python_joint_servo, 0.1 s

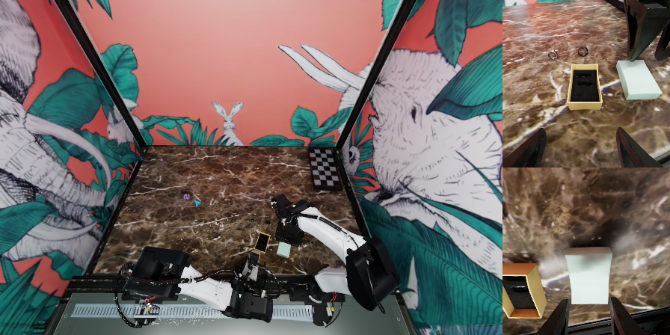R joints 32 75 46 -61 0 50, 162 -202 60, -1 -1 -100, -31 -95 1, 37. L joints -100 113 58 -17 -64 -69, 87 -76 48, 85 -29 -44, -33 -94 -1, 70. Camera -132 -54 874, 64 0 -77, 1 -100 1
right.servo_j([0.558, 1.305, 0.797, -1.072, 0.008, 0.876])
right.gripper.move(0.037)
left.servo_j([-1.744, 1.975, 1.015, -0.289, -1.114, -1.205])
left.gripper.move(0.070)

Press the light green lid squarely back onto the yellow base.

right.servo_j([0.565, 1.281, 0.798, -1.086, 0.008, 0.879])
right.gripper.move(0.038)
left.servo_j([-1.745, 1.980, 1.032, -0.311, -1.122, -1.218])
